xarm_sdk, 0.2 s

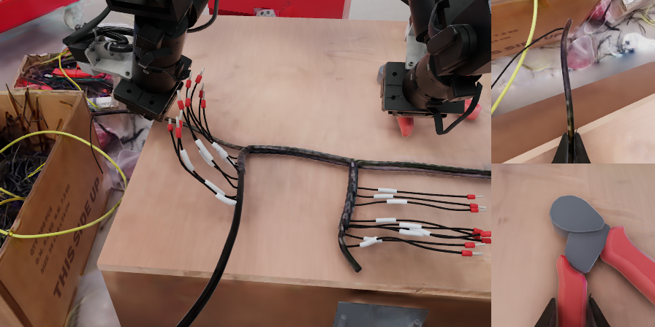R 505 -191 22, 69 -6 -73, -6 -100 2, 27. L 475 183 16, 37 27 -89, 91 -32 28, 4. Camera -38 25 379, 74 3 -67, 4 -100 0
right.set_servo_cartesian([504.9, -190.8, 21.5, 178.5, -43.4, -2.7])
right.set_gripper_position(249)
left.set_servo_cartesian([475.1, 183.4, 16.4, 162.6, -21.4, 77.3])
left.set_gripper_position(39)

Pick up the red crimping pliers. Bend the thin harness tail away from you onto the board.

right.set_servo_cartesian([510.5, -189.6, 54.0, 179.5, -45.6, -3.4])
right.set_gripper_position(0)
left.set_servo_cartesian([475.1, 187.3, 20.2, 162.8, -21.8, 77.6])
left.set_gripper_position(0)
